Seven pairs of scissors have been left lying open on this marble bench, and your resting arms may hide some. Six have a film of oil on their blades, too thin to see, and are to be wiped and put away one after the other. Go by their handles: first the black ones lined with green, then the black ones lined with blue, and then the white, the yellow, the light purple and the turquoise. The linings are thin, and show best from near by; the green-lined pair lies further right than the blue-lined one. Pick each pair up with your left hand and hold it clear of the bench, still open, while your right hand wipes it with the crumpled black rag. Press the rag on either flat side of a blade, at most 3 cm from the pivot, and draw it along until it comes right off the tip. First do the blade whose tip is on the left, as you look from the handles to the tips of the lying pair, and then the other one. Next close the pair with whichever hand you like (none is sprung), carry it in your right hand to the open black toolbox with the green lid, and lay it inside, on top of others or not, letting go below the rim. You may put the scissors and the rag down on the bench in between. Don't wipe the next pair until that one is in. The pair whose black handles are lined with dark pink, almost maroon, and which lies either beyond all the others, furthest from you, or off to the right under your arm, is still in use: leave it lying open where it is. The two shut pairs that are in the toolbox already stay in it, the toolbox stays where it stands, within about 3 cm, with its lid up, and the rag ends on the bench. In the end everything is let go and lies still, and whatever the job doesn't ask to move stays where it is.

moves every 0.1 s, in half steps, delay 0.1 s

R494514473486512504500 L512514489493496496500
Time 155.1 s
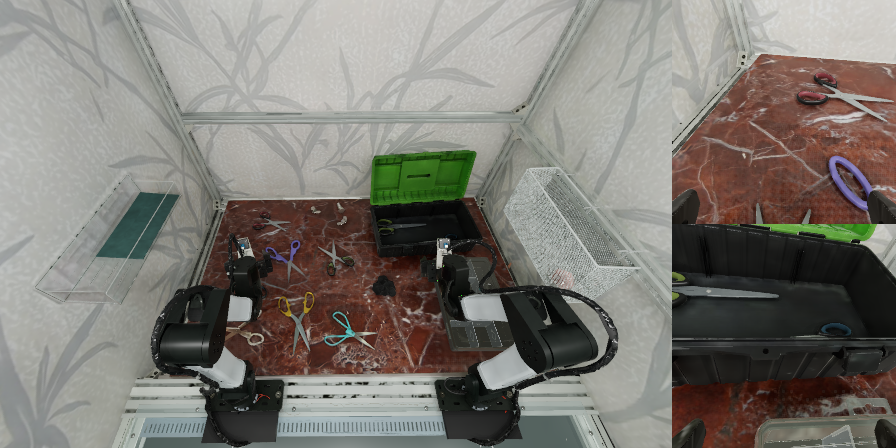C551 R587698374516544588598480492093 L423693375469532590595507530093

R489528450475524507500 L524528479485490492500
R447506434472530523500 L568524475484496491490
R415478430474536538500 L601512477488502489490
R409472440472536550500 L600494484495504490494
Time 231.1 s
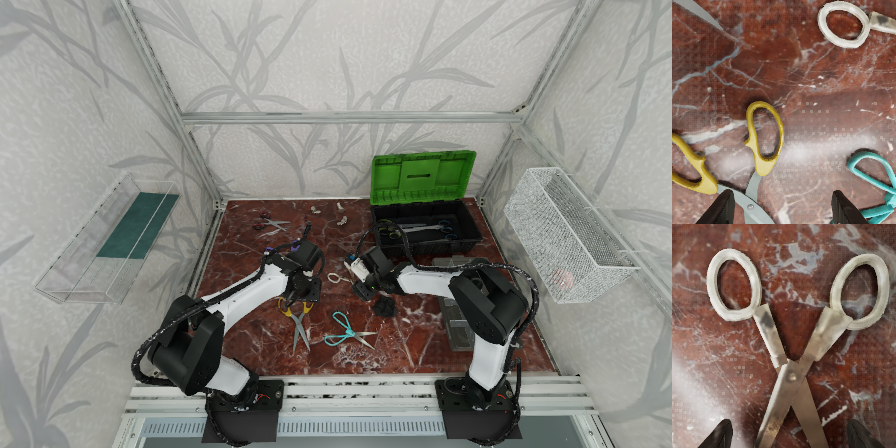C551 R518716359463586535569500572062 L476700340513597522599489487053

R499516504496500496500
R500514503
R501514501
R504520498495500493500
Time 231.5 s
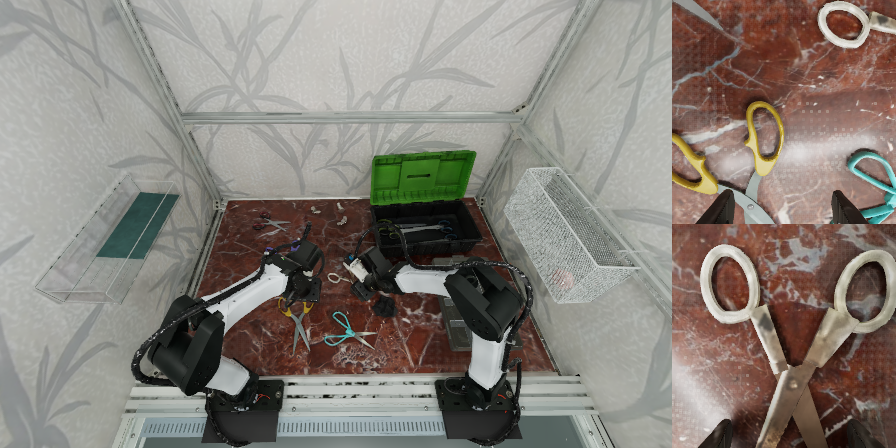C551 R517717359463586534569500572062 L476700340513597522599489487053

R507526495494500492500
R508532494492500491500
R514536491491500489500
R515538489491500489500
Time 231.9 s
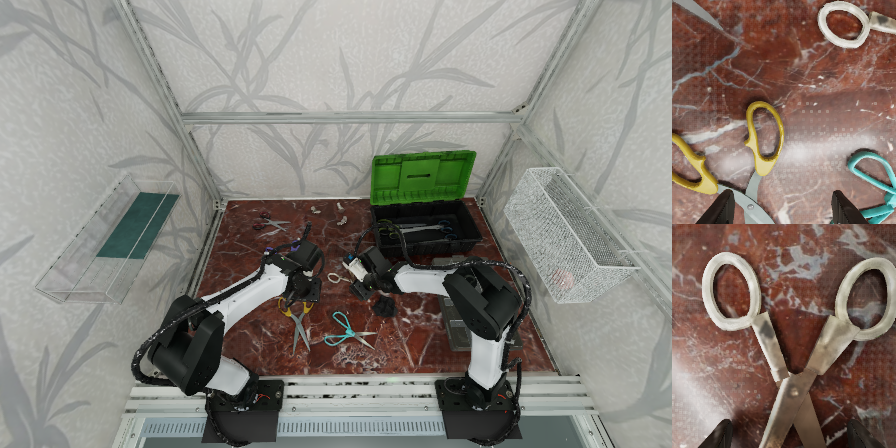C551 R516717360462586535569501573062 L476700340513597522599489487053

R518538486489500488460
R518538486489500488460
R520538483488500487460
R523538483488502487477
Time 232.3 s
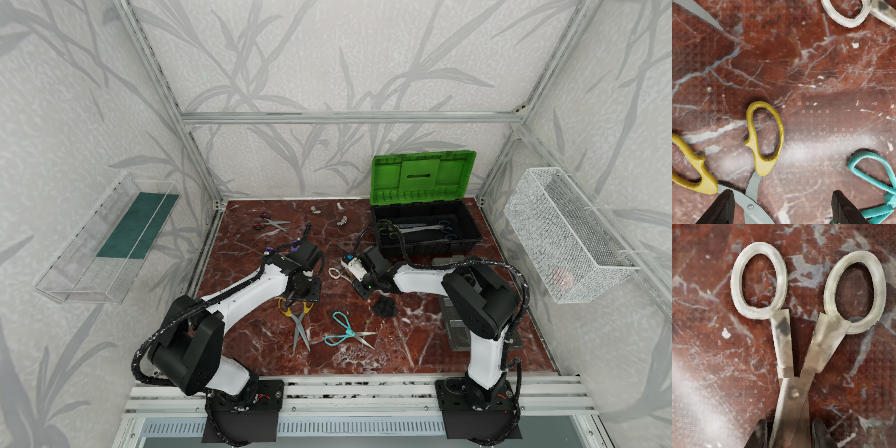C551 R515717360461585535569501573018 L476700340513597522599489487053

R525538484489502485488
R525538484489502485488
R525538484489502485488
R524538482488502487490
R524538482488502487490
R524538482488502487490
R526538483489502485490
R526538483489502485490
R526538483489502485490
R524538482488502487490
R524536482488502487490
R514500481495496493490
R506464478501490501490
R519430479501484501490
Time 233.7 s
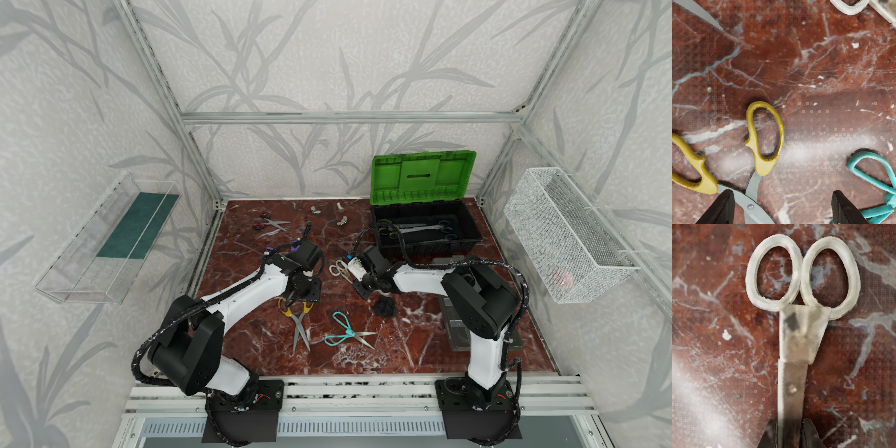C551 R515717360461585535568501573013 L476700340513597522599489487053

R527396481504480501490
R537358509510472504490
R547342534514468502490
R561346567521460500490
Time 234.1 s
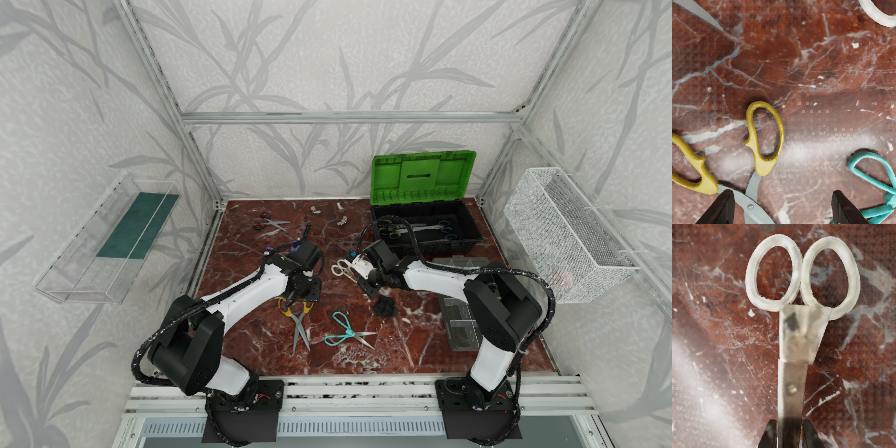C551 R519705359459585532561501579013 L476700340513597522599489487053

R570362578527452500490
R586400584529444494490
R594428587534438492490
R597462589533436490490
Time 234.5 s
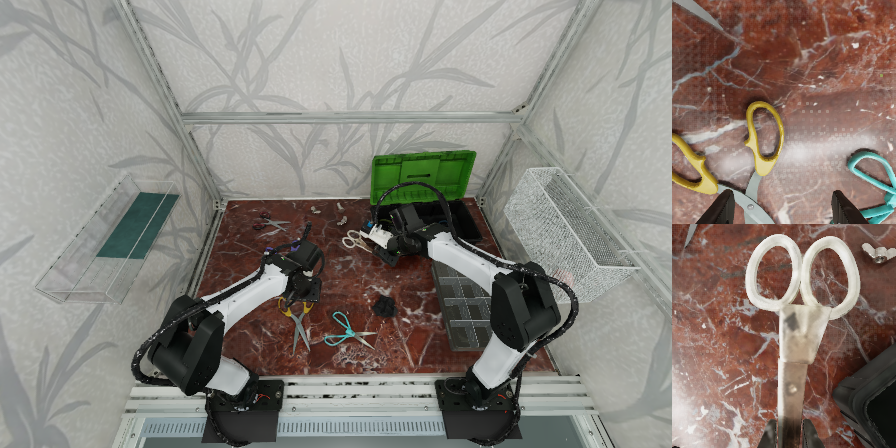C551 R532685376453580536548489587013 L476700340513597522599489487053

R597488589532434488490
R597500587532434488490
R596498585533434490490
R597494584535436491490
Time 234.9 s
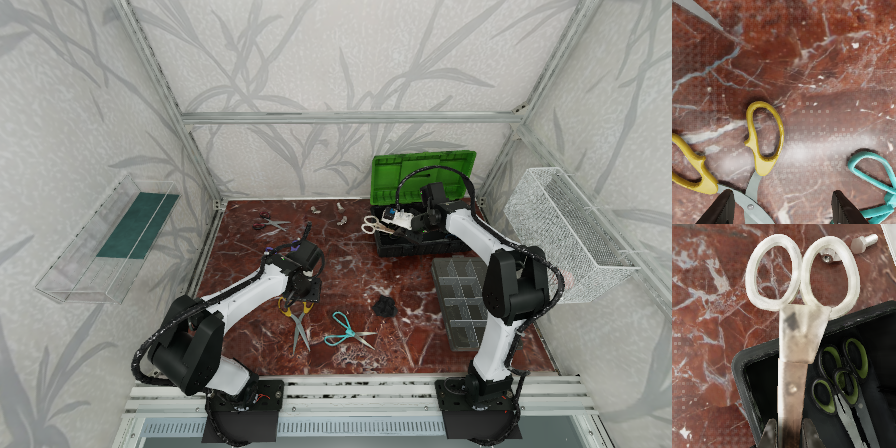C551 R551685394450579536524473593013 L476700340513597522599489487053

R597492584535438491490
R585514576528446493490
R575536567519454493490
R543568536503468497490
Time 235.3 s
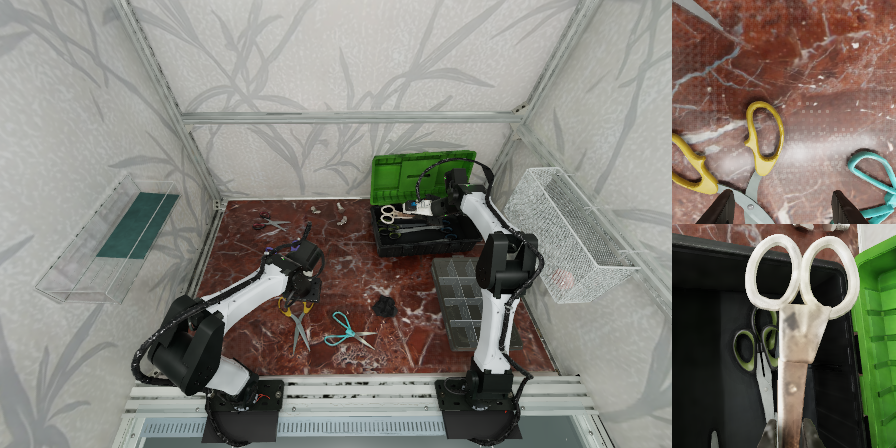C551 R569687413447576537500456590012 L476700340513597522599489487053

R518588513492482500490
R498586490483490504490
R492574491485494505490
R493554496488498505490
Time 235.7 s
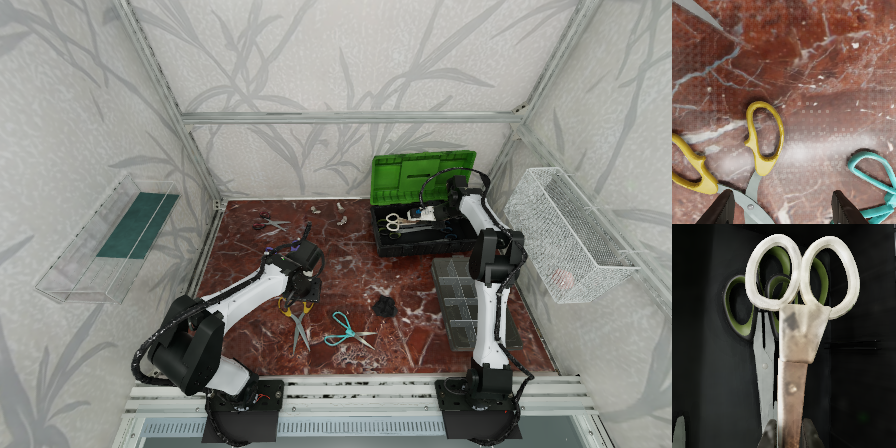C551 R574704417447579530492460591012 L476700340513597522599489487053

R496538502493500505490
R496510504
R498496506
R497498503
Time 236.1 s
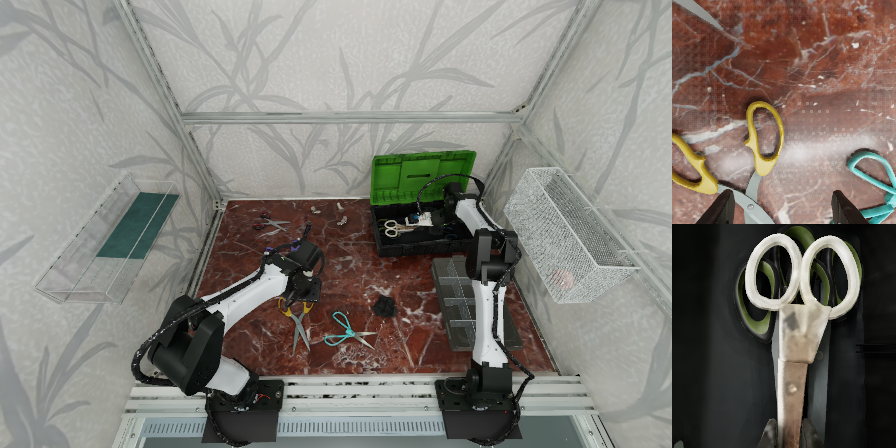C551 R574711417446580526492463593012 L476700340513597522599490487053

R499496501
hold
hold
hold
R496498496495498503514
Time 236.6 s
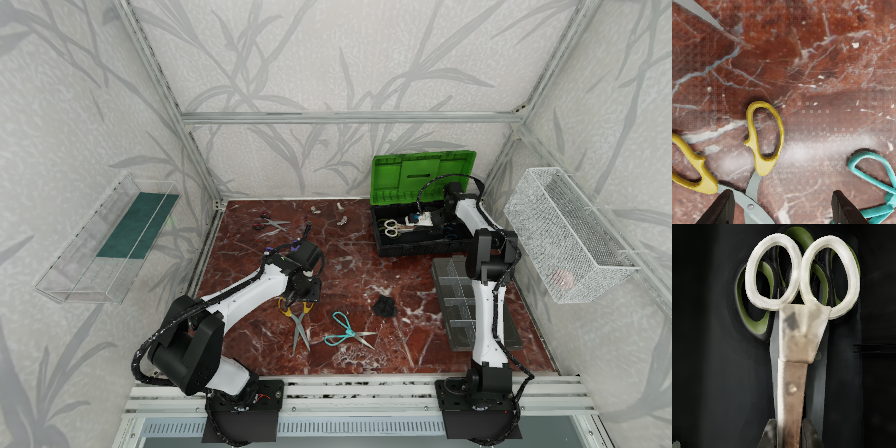C551 R574710417446579527492463592012 L476700340513597522599490487053

R492500491489498506513
R492502488488498505511
R493502481488498505500
R495474488497500503500
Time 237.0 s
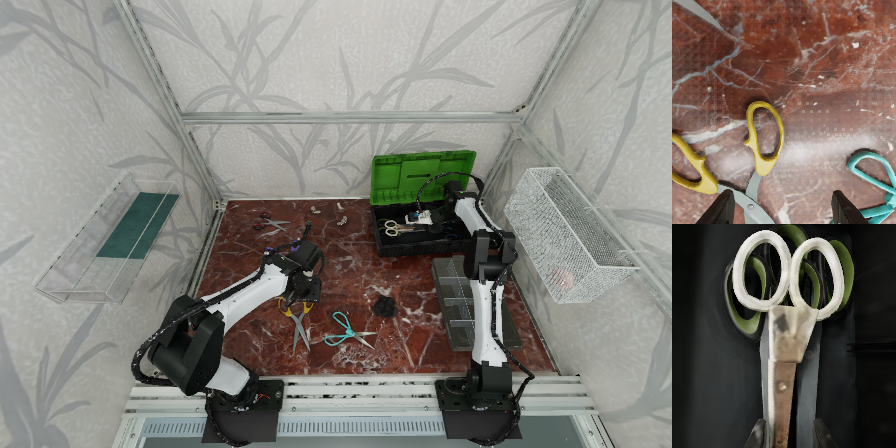C551 R574711419445579526492464593024 L476700340513597522599490487053

R500444497507502501500
R506408500513508498500
R513372501517516493500
R496358462498542490519
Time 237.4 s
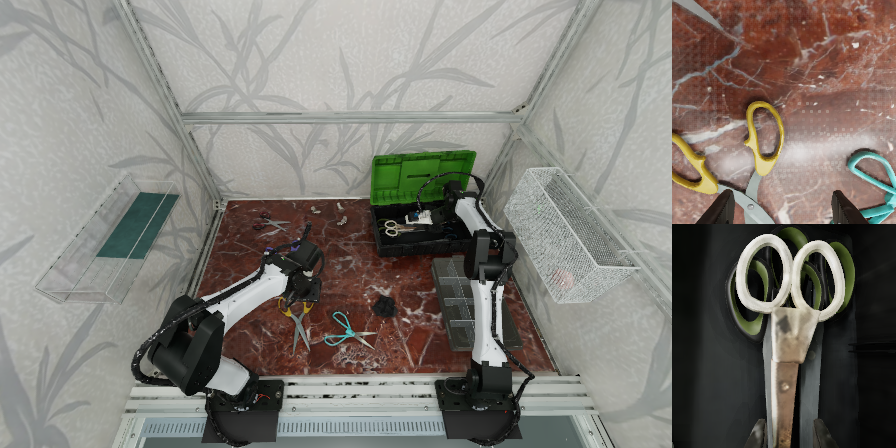C551 R574708418446579527493464593024 L476700340513597522599490487053

R482364425478566489519
R467404396461572489510
R466440397457568491500
R483474405456570490521
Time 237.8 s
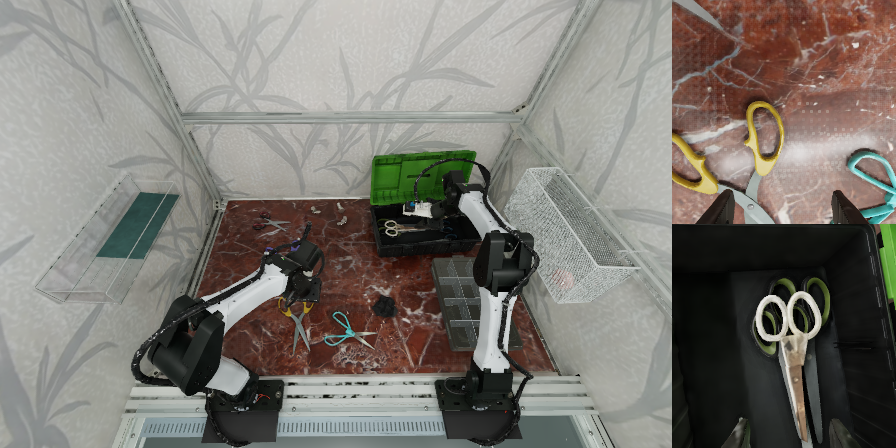C551 R569690408456584531513472595042 L476700340513597522599490487053

R496492402453574490521
R485484390458588490529
R469466379468598488518
R444462367480592490519
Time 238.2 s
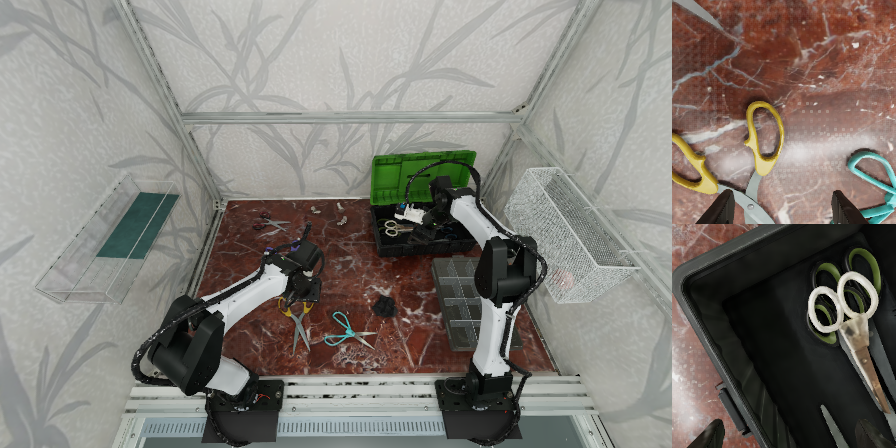C551 R564691392469593522544493589076 L476700340513597522599490487053

R436466373490584494510
R440494375497570497508
R448516376500558500500
R449530371500544500500
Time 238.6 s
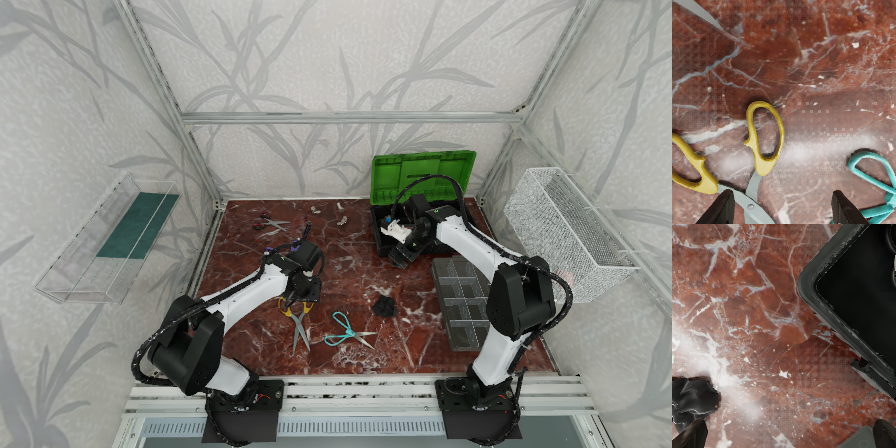C551 R550690368480596520570499571091 L476700340513597522599490487053

R448530376504534501500
R460524392501522501500
R472520405497510500500
R491506449500508500500
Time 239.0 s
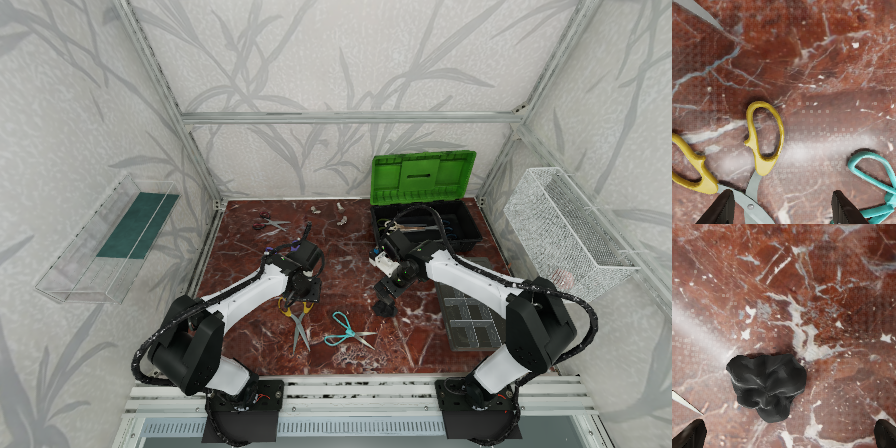C551 R539697344483597517576502565092 L476700340513597522599490487053

R505498480503508500500
R511492499506508500500
R511490502506506500500
R511490502507504498500
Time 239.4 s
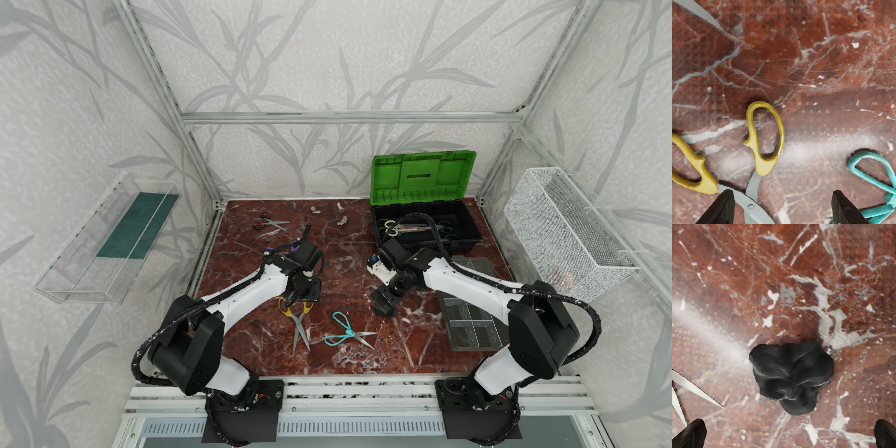C551 R538698339483597515577504563092 L476700340513597522599490487053

R511490502507504498500
R511492502506502500500
R508496500
R504500501
